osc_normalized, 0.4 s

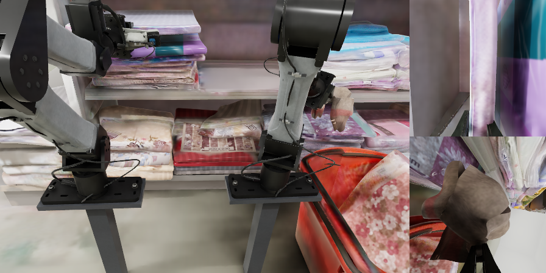R 250 -430 22, 39 -80 -45, 23 -39 89, 9. L 334 146 187, 96 -28 9, 9 -3 -100, 18. Camera -415 3 319, 84 -8 -54, -8 -100 3

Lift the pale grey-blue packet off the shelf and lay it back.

[-0.167, -0.119, -0.255, -0.050, 0.010, -0.647, 1.00, 0.000, 0.000, 0.000, 0.000, 0.000, 0.000, 1.00]
